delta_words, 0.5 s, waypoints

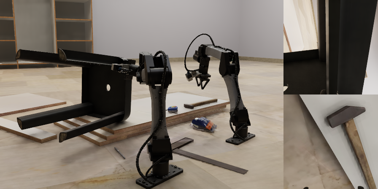R 380 282 1813, -6 98 20, -28 -21 94, 51. L -128 127 1459, -85 -14 51, 19 -98 5, 7. Camera 503, 0 18 98, 100 0 0

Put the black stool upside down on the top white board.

R right 0 tipaway 0 open 1 L right 63 away 81 tipnear 22 cw 2 tipleft 17 close 7
